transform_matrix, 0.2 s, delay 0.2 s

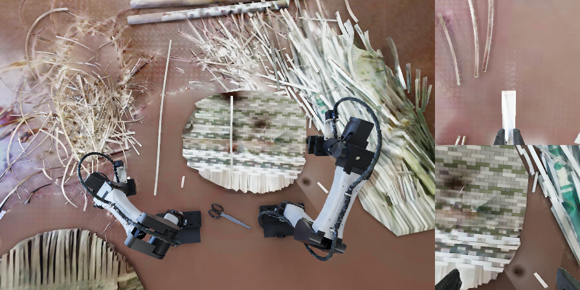R 261 -325 275, 41 -3 -91, -3 -100 1, 83. L 162 431 59, 17 5 -98, 12 -99 -3, 8. Camera 105 56 1088, 20 -2 -98, -7 -100 1
right matrix: 0.912 -0.033 0.410 0.261 -0.024 -0.999 -0.026 -0.325 0.410 0.014 -0.912 0.275; gripper: 0.083
left matrix: 0.978 0.123 0.167 0.162 0.116 -0.992 0.054 0.431 0.173 -0.034 -0.984 0.059; gripper: 0.008

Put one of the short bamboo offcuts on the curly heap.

right matrix: 0.927 0.314 0.204 0.204 0.307 -0.949 0.069 -0.402 0.215 -0.001 -0.977 0.184; gripper: 0.062
left matrix: 0.909 0.285 0.303 0.249 0.275 -0.958 0.078 0.486 0.313 0.012 -0.950 0.105; gripper: 0.000
